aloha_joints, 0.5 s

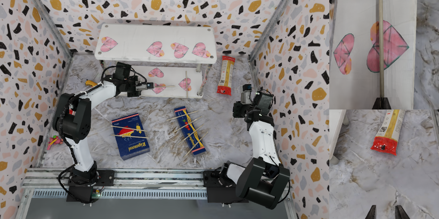R joints -20 67 41 -23 -15 -16, 316 -372 147, 70 2 -72, 2 -100 0, 23. L joints -19 111 75 -16 19 70, 444 90 100, 44 -51 -74, -88 -5 -48, 4. Camera -125 -13 946, 46 -1 -89, 0 -100 1
[-0.329, 1.933, 1.302, -0.281, 0.339, 1.217, 0.04, -0.350, 1.170, 0.723, -0.394, -0.256, -0.277, 0.24]

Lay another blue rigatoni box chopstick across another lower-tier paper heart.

[-0.327, 1.937, 1.303, -0.272, 0.333, 1.215, 0.00, -0.350, 1.170, 0.723, -0.394, -0.256, -0.277, 0.25]
